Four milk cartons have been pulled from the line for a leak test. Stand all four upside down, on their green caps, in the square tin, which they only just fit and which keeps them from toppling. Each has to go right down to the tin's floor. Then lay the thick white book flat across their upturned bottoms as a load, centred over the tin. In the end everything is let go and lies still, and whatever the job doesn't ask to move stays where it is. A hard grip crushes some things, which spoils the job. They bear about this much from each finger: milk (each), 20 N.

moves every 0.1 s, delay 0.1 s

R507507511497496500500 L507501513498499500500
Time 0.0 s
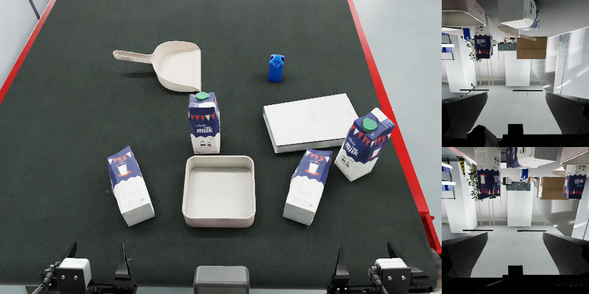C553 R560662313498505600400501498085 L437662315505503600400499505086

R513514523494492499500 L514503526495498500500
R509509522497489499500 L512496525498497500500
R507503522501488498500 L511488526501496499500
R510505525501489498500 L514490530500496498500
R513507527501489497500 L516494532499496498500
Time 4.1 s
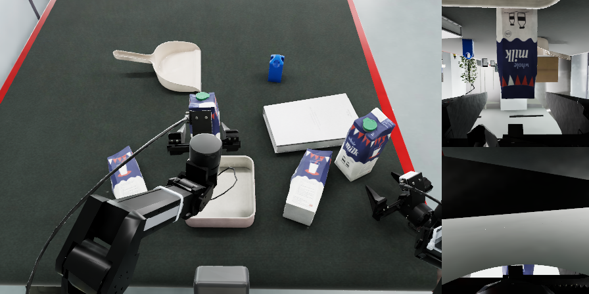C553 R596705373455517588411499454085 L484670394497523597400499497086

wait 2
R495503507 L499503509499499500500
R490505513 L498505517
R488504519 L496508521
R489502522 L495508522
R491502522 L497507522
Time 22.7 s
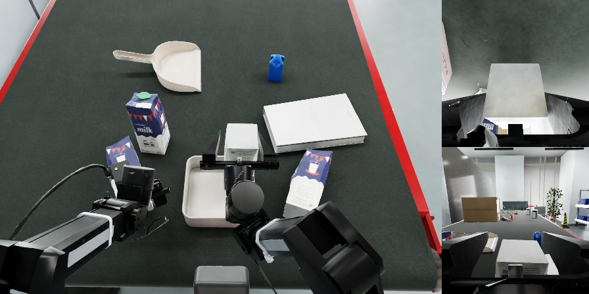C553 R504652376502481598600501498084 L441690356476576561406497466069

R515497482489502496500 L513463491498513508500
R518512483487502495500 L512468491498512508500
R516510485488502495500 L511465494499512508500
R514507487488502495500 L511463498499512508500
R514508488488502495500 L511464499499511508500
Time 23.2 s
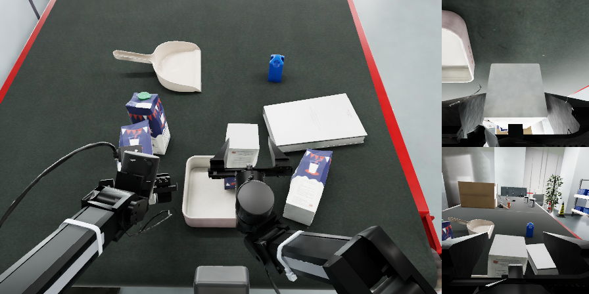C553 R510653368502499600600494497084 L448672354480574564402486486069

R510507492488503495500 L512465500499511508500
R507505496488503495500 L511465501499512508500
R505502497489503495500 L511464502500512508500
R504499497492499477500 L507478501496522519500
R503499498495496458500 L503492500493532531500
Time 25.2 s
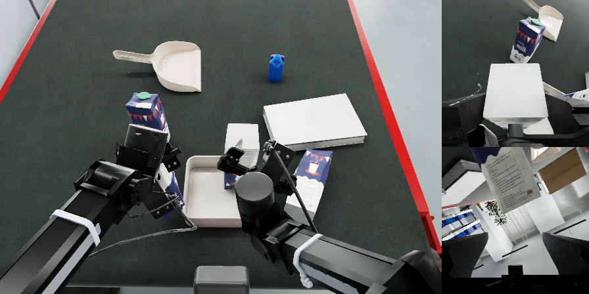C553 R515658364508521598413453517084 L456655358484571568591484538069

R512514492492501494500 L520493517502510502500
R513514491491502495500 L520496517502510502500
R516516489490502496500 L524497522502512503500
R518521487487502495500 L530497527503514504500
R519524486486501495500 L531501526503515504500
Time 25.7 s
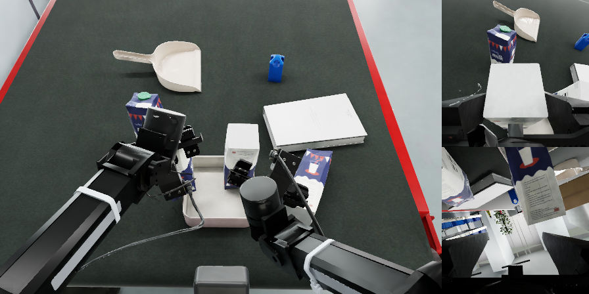C553 R521668359512537592410465526084 L467653369493568573597487521069

R519525485485501495500 L531504527504515504500
R517522487487501495500 L526505523503513504500
R518523486486501495500 L523504520503512503500
R521525485484501494500 L521504518503511503500
R516518488488501496500 L516503512502508502500
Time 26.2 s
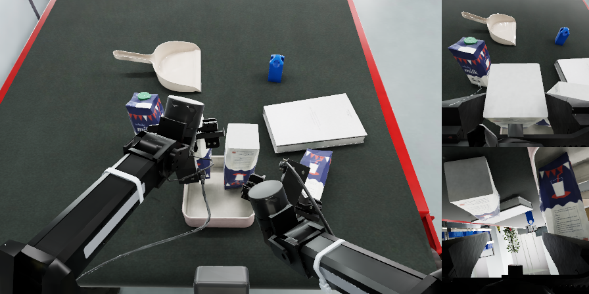C553 R530680353517557581408480534084 L478656380503565576600493501069

R514517489489501496500 L509501505501505500500
R514516490488501496500 L504499502
R515517491488502495500 L503499502
R509510494493501497500 L502500501
R508507496494501498500
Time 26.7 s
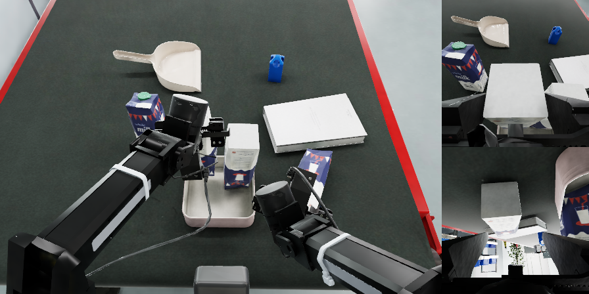C553 R535688348522569569408492538084 L480656381506564576600494498069

R508506497494501499500
R508508496494501498500
R506506496495500498500
R506504497496500499500
R506503498496500499500
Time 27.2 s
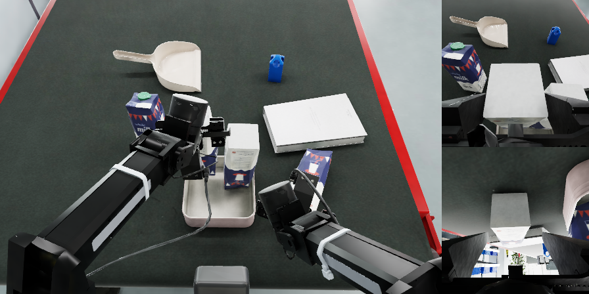C553 R538692347524574563408496539084 L481656381507564577600493497069

R506504498496500498500
R506505497496500498500
R504502498497500498500
R503499500
R502497501
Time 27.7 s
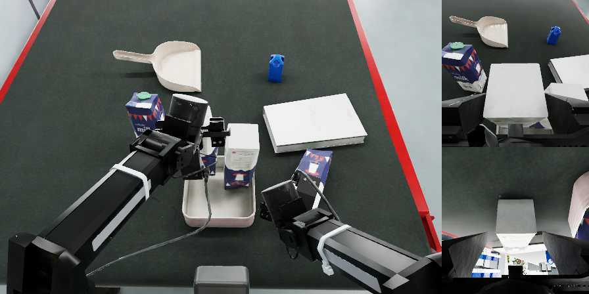C553 R540694346525577559408500539084 L481656381507564577600493497069

R502497500
R501498500
R501498500
R501497501
R501498501
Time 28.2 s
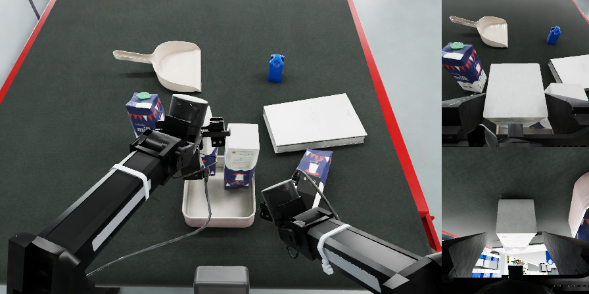C553 R540694346525577558408500539084 L481656381507564577600493497069

R501498500
hold
hold
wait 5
R501502502 L499502500
R501504505501501501500 L499505500
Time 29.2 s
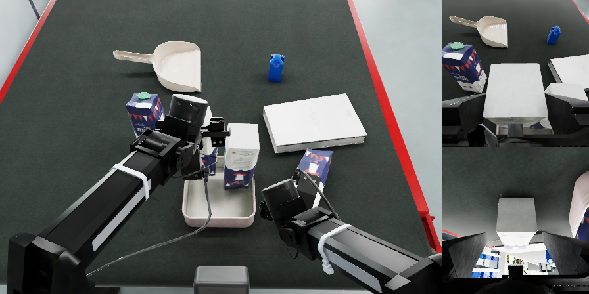C553 R540694346526577559408501539084 L481656381507564577600493497069

R501506506 L499507500
R500506505 L500506500
R500506504 L500505500
R500507505 L500507499
R500508506 L500508499
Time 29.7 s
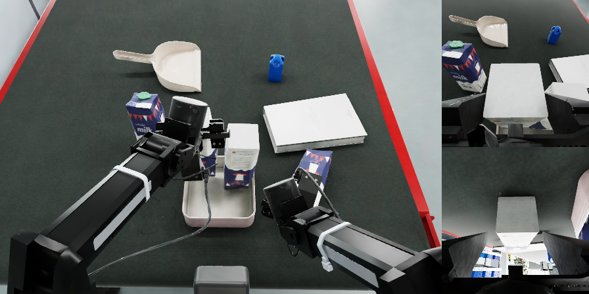C553 R541695348526576559409500540084 L480658381507564577600493497069

R499506505 L500506500
R498506505 L500505500
R498507505 L500507500
R499508506 L500508499
R498506505 L500506499
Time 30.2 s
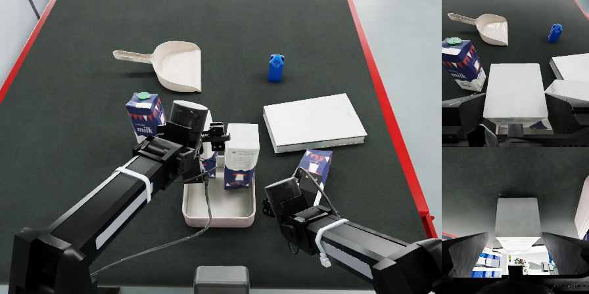C553 R542698350527576559409500541084 L480661381507564577600493497069

R498506505 L500506500500500501500
R499507505 L500507500
R500508506 L500508500
R498506505 L500506500
R498506504 L500505500500499502500
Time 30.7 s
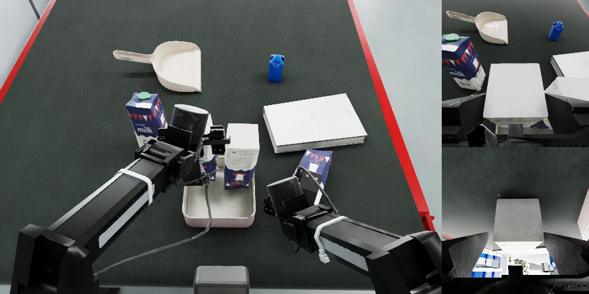C553 R543700351527576559409500541084 L481664382507564577600493497069

R498507505 L500506500
R499509506 L501508499
R499507504 L501506499
R499506504 L501506499500500502500
R499507505 L501506500
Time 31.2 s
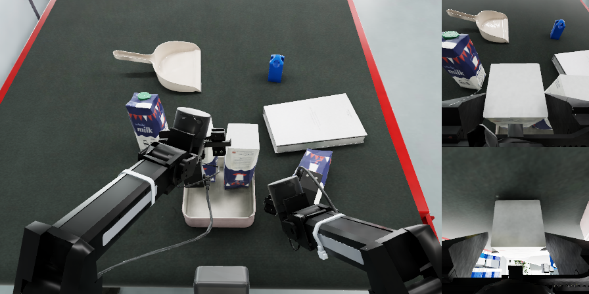C553 R544702353527576559409500541084 L481666382505564577600495497069

R499509506 L501508500500500503500
R498507505 L501506499
R498507504 L501506499
R499508505 L501506500
R500509506 L500508500500500502500
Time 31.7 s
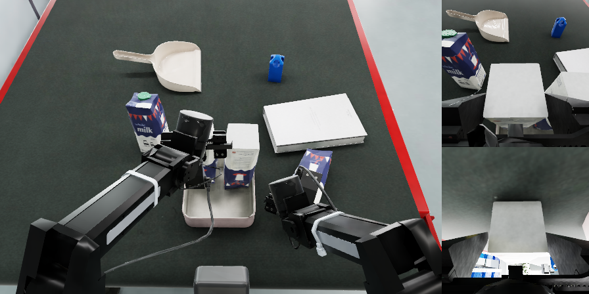C553 R544705355527576559409500541084 L481668382504564577600497497069

R499506504 L500506499
R497504502 L500506499
R497503502 L500507500
R497503501 L500508500500499502500
R497503501 L500508500
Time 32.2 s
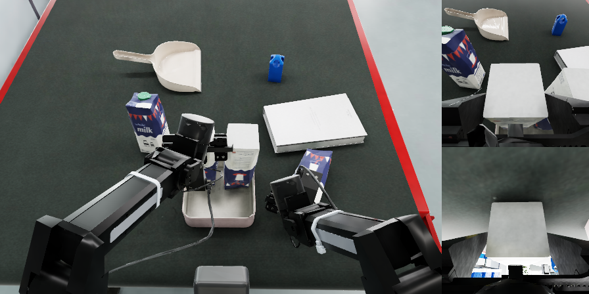C553 R545705356526576559409500541084 L481671382504564577600498497069

R497503501 L499509499
R498502501 L499509499
L499511499
R500500500 L500500500500500500500
L500500500
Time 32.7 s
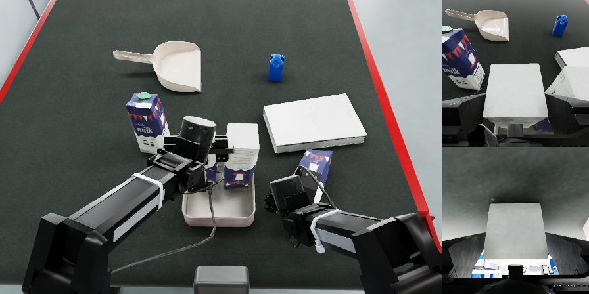C553 R544706356525577559408499540084 L482672383503562578600498497069

L500502499
L500502499
L500502499
R500500500500500500494 L500502499500500500518
R500500500500500500494 L499502499500500500518
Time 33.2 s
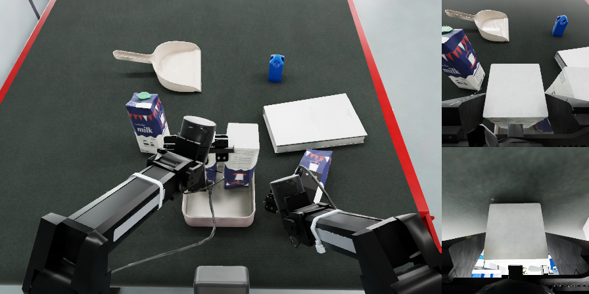C553 R544706356525577559408499540082 L482672383504562578600498497074

R500500500500500500488 L500502499500500500511
R500500500500500500488
R500500500500500500488
R500500500500500500488
R500500500500500500488
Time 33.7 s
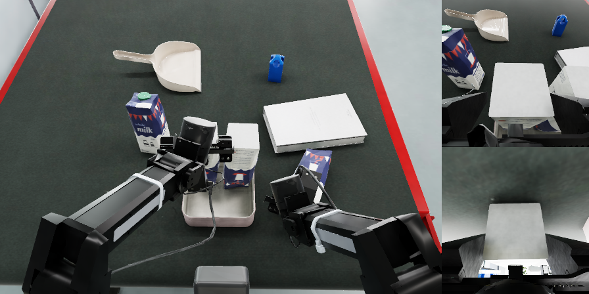C553 R544706356525577559408499540068 L482672383504562578600498497085

R500500500500500500494
R500500500500500500494
R500500500500500500494
R500500500500500500504
L499491498
L499482496
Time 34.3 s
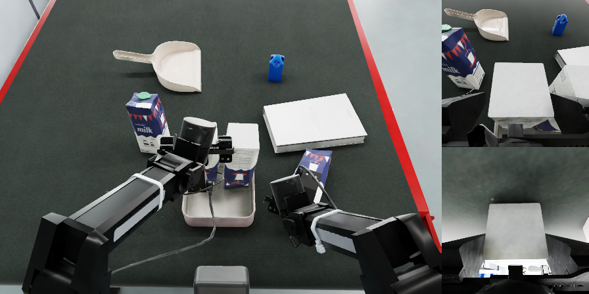C553 R544706356525577559408499540068 L482672383504563578600498497085

R500486499 L500470493
R499471498500499499500 L500463490
R494456493503495497500 L499462480
R488450487506490494500 L496462471
R488455483506489492500 L485479479502498496500
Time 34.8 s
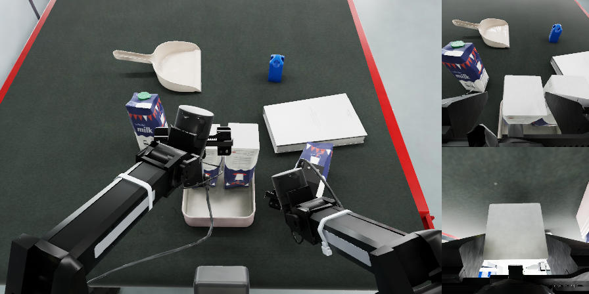C553 R542692354523574563406500534068 L481655376504562579600499496085

R489462484506490492500 L473497490505497493500
R492468486505491493500 L470508498505497491500
R491467487505491493500 L471507504507497489500
R490465488505490493500 L474506507509498488500
R490466489505491493500 L474509508508498488500
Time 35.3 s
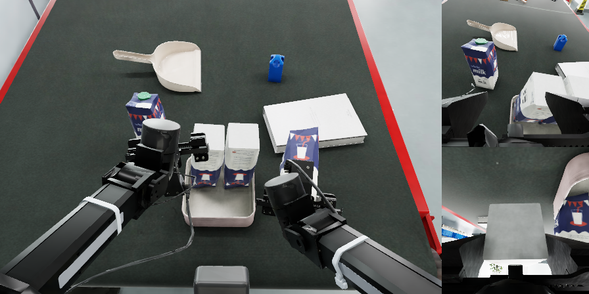C553 R536678347518568571402507518068 L468658373505556583599488502085

R489466490504491494500 L474509509507498488500
R488464491504491494500 L474510510507499487500
R487463493504491495500 L476510509506499487500
R487463494503490495500 L488505506502493478500
R486463494503490495500 L499498503499487468500
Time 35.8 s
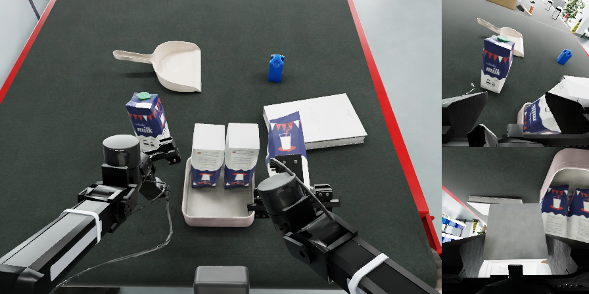C553 R529661343511562577401516501068 L453665376510547587594466508085

R486464494503490495500 L503496501498484464500
R485465494502490495500 L502498501497483463500
R485463494502490495500 L502498501496482461500
R485465494502490496500 L502498501496483463500
R492478496502481480500 L502498500495480457500
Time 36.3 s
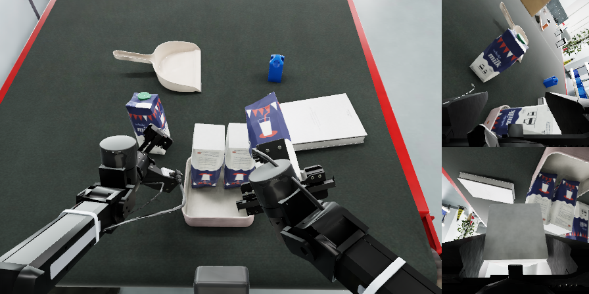C553 R522647341503560580404523487068 L454665377511546588561427530085

R497491498501471463500 L502498500494476450500
R499496499500465453500 L502498501494474445500
R499496499501464450500 L503497501494474444500
R499495499501463450500 L503497501494474444500
R499495500502464450500 L503497501494474444500
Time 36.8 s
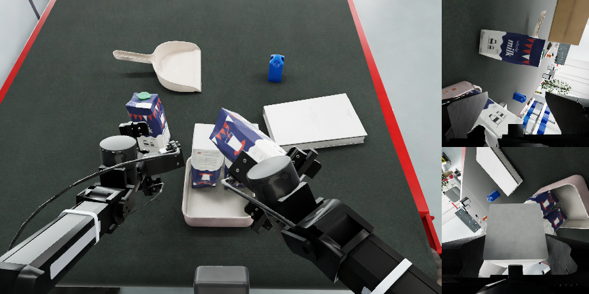C553 R521644340501560580459573446068 L453665376511546588471417547085

R499495500501464450500 L503496501494473443500
R499495500501464450500 L502496501494473443500
R499495500501466454500 L498509508499483459500
R499495500502469459500 L494521515505492475500
R499495500502475467500 L493523515506497485500
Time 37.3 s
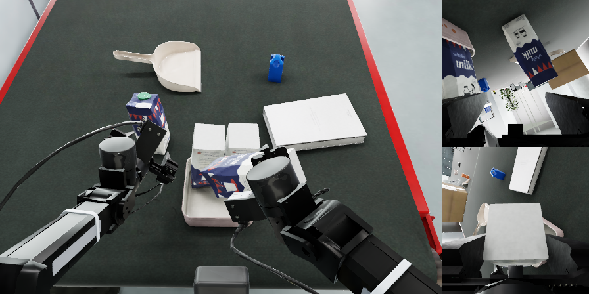C553 R521644340501559580549570448068 L452671379512544589413461531085

R498495500501476468500 L493519516508499487500
R498495500501475466500 L493518518510499487500
R499495500501477469500 L493520515509499489500
R489502509500483478500 L493520515509499489500
R479509517500489486500 L492520517510499487500
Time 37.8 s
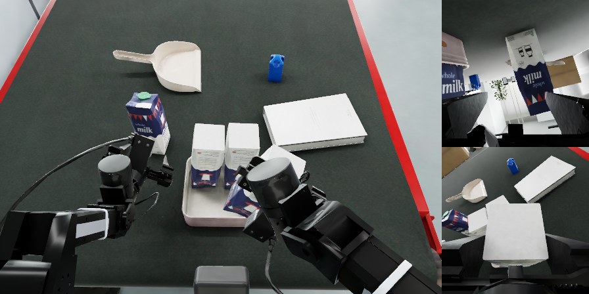C553 R520644341501559580589536473068 L448684385515532593406474524085

R477511519500493491500 L492520515508499488500
R478510519500493492500 L493518516508498488500
R476509521500493491500 L493519517509498488500
R478509519500493492500 L492520514508498489500
R484507515500494492500 L493517512507499490500
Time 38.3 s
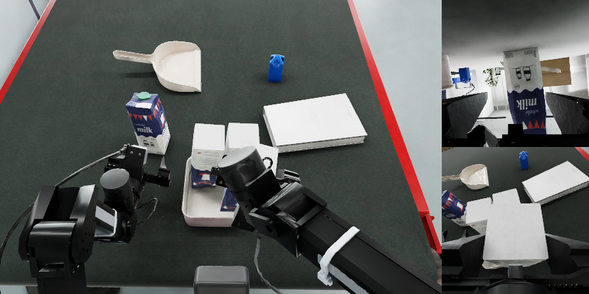C553 R509652351501562579597520483068 L443699392516521596402489518085

R487504512500494493500 L495511511507500491500
R490503510500495494500 L495511509506500492500
R492503508500495494500 L496509507504500494500
R493501506500496496500 L497506505503500495500
R494501506499497496500 L499501503503500497500
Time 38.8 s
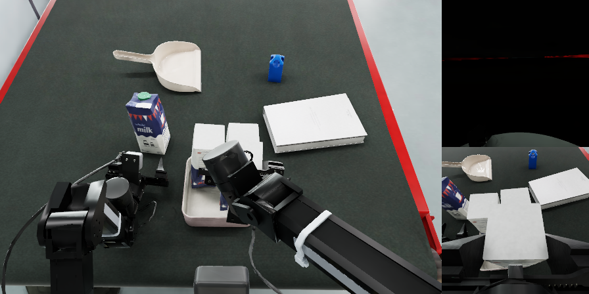C553 R505655355501563578599509491068 L441705396516513598401498516085

R494501506499497496500
R495503505499496496500
R496504505499496496500
R495503506499496496500
R495502505499497497500
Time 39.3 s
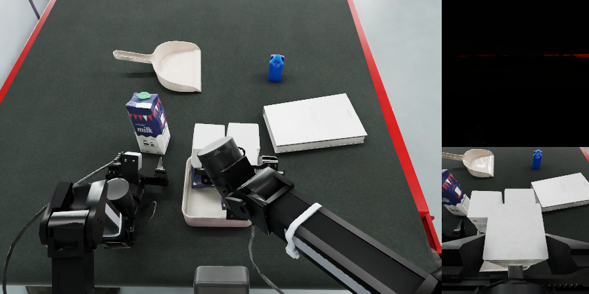C553 R503657358502564577600502496068 L441705396516511598401499516085

R496500503499498498500
R498500501
hold
hold
hold
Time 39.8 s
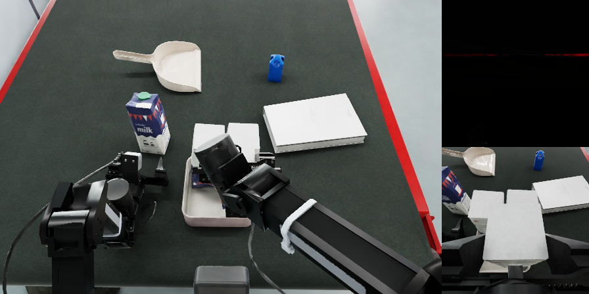C553 R502657359502564577600501497068 L441705396516511598401500516085

R499502499 L500501502499501500500
R499505499 L500502505
R499507500 L499504507499502501500
R499505500 L500504505
R498504500 L500504504
R499506500 L501503506
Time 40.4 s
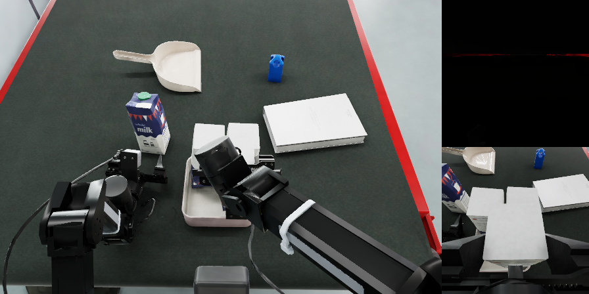C553 R502658359502564577600500497068 L441705399518511598402500518085

R499507500 L502504507
R499505500 L502503504
R499505500 L502503504
R499506500 L503503506
R499507500 L503503507
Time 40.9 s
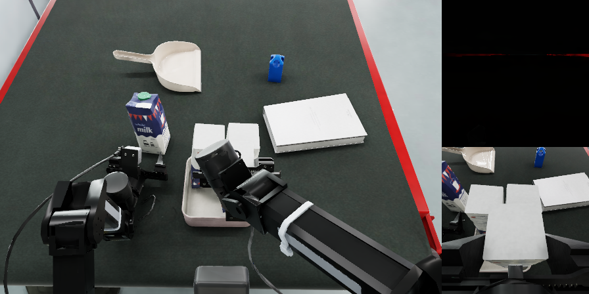C553 R502661358502564577600500497068 L441705402518511598402500518085

R499505500 L503504505
R499505500 L503504505
R499506499 L503504506
R500507499 L503503507
R500505500 L502503505
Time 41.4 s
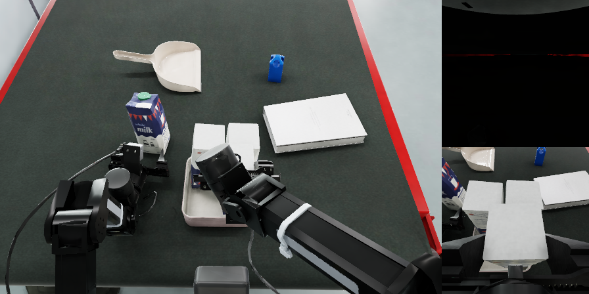C553 R503664358502564577600500497068 L442705405519511598402500519085

R499504500 L502503505
R500506500 L503503506
R500508499 L503503507
R500505500 L502504505
R500504500 L502504505
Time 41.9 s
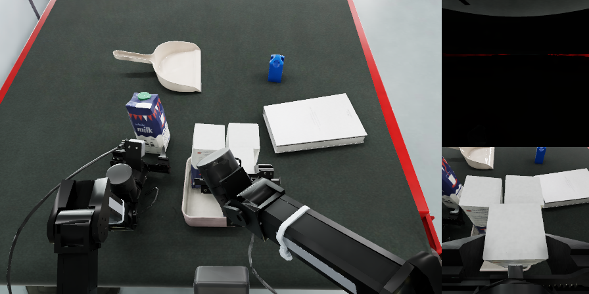C553 R503666358502564577600500497068 L442706408519511598402500519085

R500506500 L502503506
R501507499 L503503507
R500505500 L502504505
R500504500 L502504505
R500506500 L502503506
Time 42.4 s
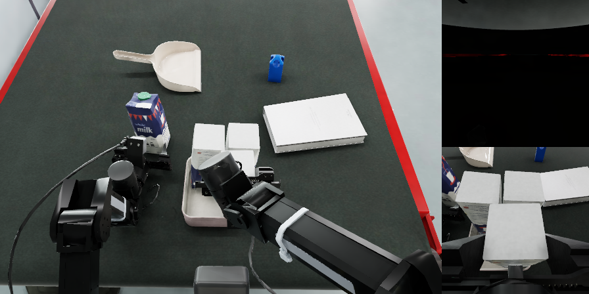C553 R503668358502564577600501497068 L443706410519511598402500519085

R501507499 L503503507
R500505500 L502504505
R500505500 L502504505
R500506500 L502503506
R500507500 L503503507
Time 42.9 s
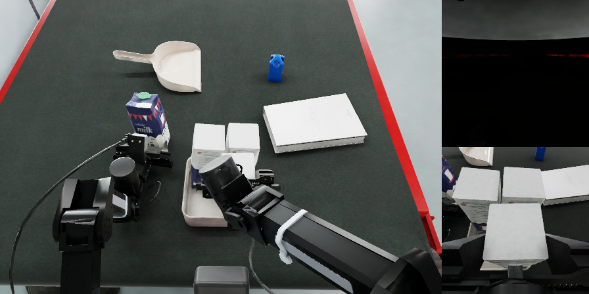C553 R503671358502564577600500497068 L443706413519511598402500519085

R500505500 L502504505
R500506500 L502504502
R500507500 L501503501
R500507500 L501502500
R500509500 L501502500
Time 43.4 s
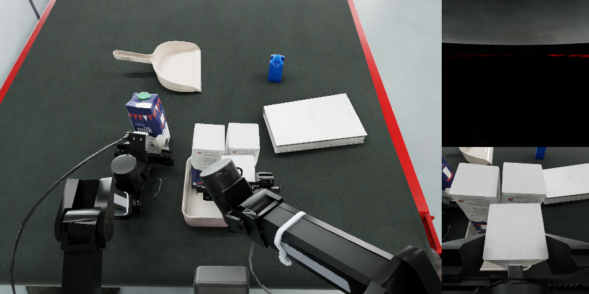C553 R503673358501563577600501497068 L444707415519511598402500519085

R500511499 L501502500
R500500500500500500500 L500500500
R500500500 L500500500
hold
R500502499
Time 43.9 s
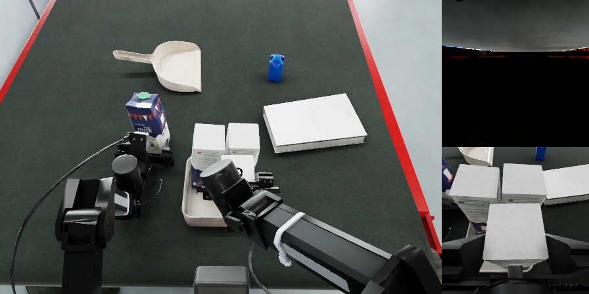C553 R503673358501563578600501497068 L444707415518512598402500518085

R500502499
R500502499500500500517 L500499500500500500494
R500502499500500500517 L500499500500500500494
R500501500500500500511 L500500500500500500488
L500499500500500500488
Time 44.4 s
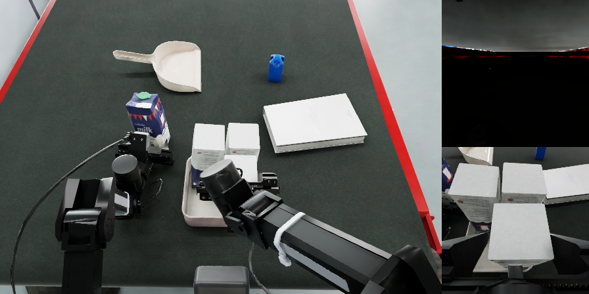C553 R503673358502563578600501497083 L444707415518512598402500519079

L500499500500500500488
L500500500500500500488
L500500500500500500488
L500500500500500500494
L500499500500500500494
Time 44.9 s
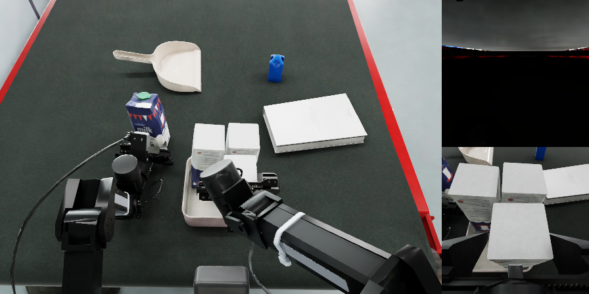C553 R503673358501563578600501497084 L444707415518512598402500519071

L500500500500500500494
L500500500500500500504
R500491497
R500482495
R500469491 L500485498
R501459489 L501470497500500498500
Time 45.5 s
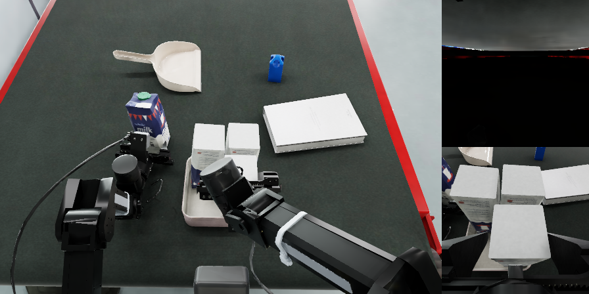C553 R503668357501563577600501497084 L444707414518513597402500519071

R506459480501502502500 L505457488502498492500
R512462474501503503500 L509453478502497487500
R523479487501505506500 L511460475502497485500
R532496503502507509500 L509463476502497485500
R534506511502508510500 L507469479502497486500
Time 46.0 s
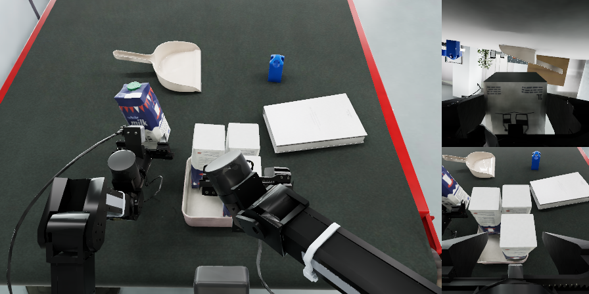C553 R508655351500562579600507494084 L447690406517511598402513515071

R530504514503507512500 L508469479502497486500
R529502516504506513500 L509469477502497486500
R529503516504506512500 L509469478502497486500
R528504516503505512500 L510470477503497486500
R528505517503505513500 L511472476502498485500
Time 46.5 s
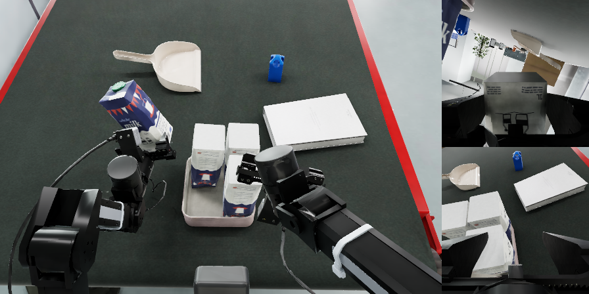C553 R526661358500560580595524482084 L452676393513508599407536510071

R527505517504506513500 L511473476502498486500
R525506518504506513500 L512474476502498486500
R525508520503506513500 L513477474502498486500
R525510519502505513500 L513478475502498486500
R525510520502505513500 L514477474502498485500
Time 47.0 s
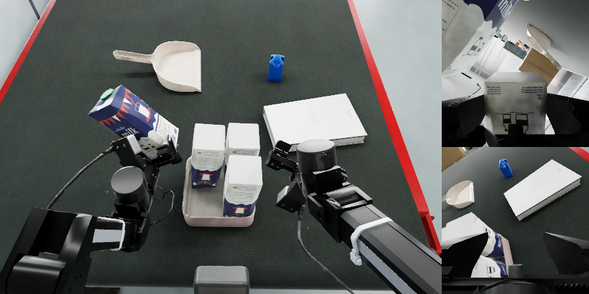C553 R540666367498557582587542473084 L458666380512504599417555508071

R525511521502506513500 L514477473501498485500
R524511520502506512500 L515480474501499486500
R523510521503506513500 L514482474501498486500
R523509523503506514500 L515482473500498486500
R522509523503506513500 L514481474500499486500
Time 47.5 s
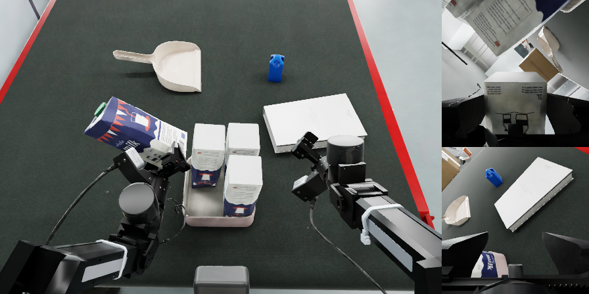C553 R552673375496555583575556466084 L465658368511502599429570507071

R522509522502505513500 L507488485499499477500
R523510523502505513500 L501496495498499468500
R524510522502505513500 L499499500497499466500
R513505513501514526500 L500498500497500458500
R502499505499523540500 L501497500496501451500
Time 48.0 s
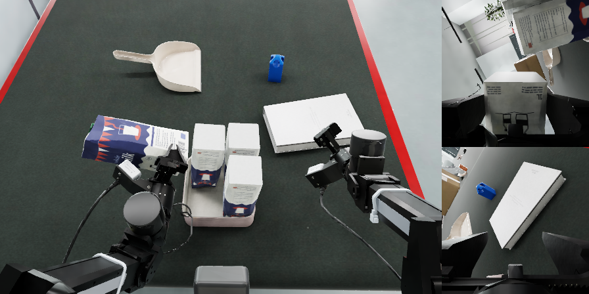C553 R565680385495553584554573457084 L468654363509501600471596502071

R497495503498528549500 L500497500496501446500
R497496502498529551500 L500497500496500445500
R498498501497529551500 L500497500496500445500
R499498501497529551500 L500497500496501445500
R499498501497530552500 L501497500496501445500
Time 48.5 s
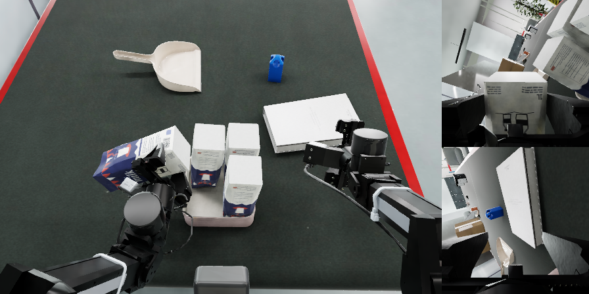C553 R564680385495552585469580449084 L468654363509501600552585494071

R499498501497530552500 L500497500496501445500
R499498501497530552500 L500497500496500445500
R499498501497530551500 L501497500496500445500
R511503509498521537500 L512498496499500459500
R522508518499513523500 L523500493501499474500
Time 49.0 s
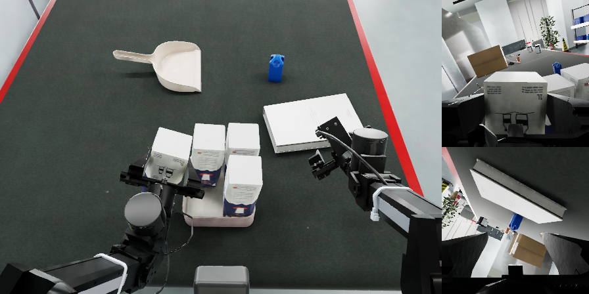C553 R564680386494553585408530475084 L470655362510501600597521490071

R529511522500509515500 L528500491503498483500
R528510522500507513500 L521499495505496486500
R526509523501506513500 L515497499507495486500
R527510522500506512500 L512496500508494487500
R516506513500504508500 L507494500506496491500
